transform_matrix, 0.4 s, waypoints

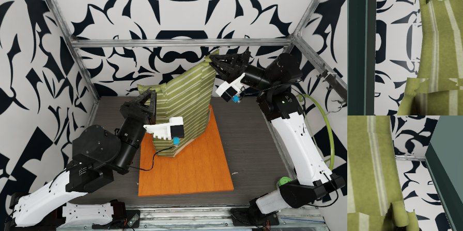R 325 -60 595, 35 91 21, -19 -15 97, 12. L 199 114 581, 90 -37 24, 25 -3 -97, 11. Camera -125 68 897, 62 -2 -78, -2 -100 1
right matrix: -0.916 -0.188 0.354 0.325 0.383 -0.149 0.912 -0.060 -0.118 0.971 0.208 0.595; gripper: 0.012
left matrix: -0.363 0.246 0.899 0.199 -0.930 -0.029 -0.367 0.114 -0.064 -0.969 0.239 0.581; gripper: 0.011

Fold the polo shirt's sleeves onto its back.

right matrix: -0.767 -0.294 0.570 0.266 0.586 0.040 0.810 -0.085 -0.261 0.955 0.142 0.622; gripper: 0.000
left matrix: -0.349 0.273 0.897 0.186 -0.937 -0.108 -0.331 0.119 0.006 -0.956 0.294 0.589; gripper: 0.000
